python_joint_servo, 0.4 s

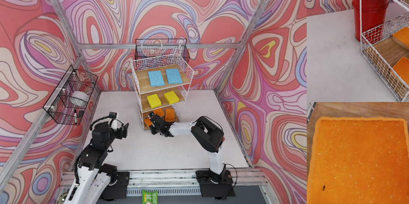R joints 50 116 65 1 12 15, 340 54 29, 55 36 -75, 53 -85 -1, 57. L joints -14 30 39 -33 0 0, 238 245 253, 88 -21 -42, -24 -97 0, 90. Camera -132 57 884, 64 -1 -77, -1 -100 0
right.servo_j([0.881, 2.026, 1.143, 0.011, 0.204, 0.253])
right.gripper.move(0.057)
left.servo_j([-0.242, 0.528, 0.672, -0.583, -0.003, 0.005])
left.gripper.move(0.090)

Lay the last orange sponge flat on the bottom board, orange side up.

right.servo_j([0.863, 2.084, 1.196, 0.067, 0.238, 0.235])
right.gripper.move(0.016)
left.gripper.move(0.091)
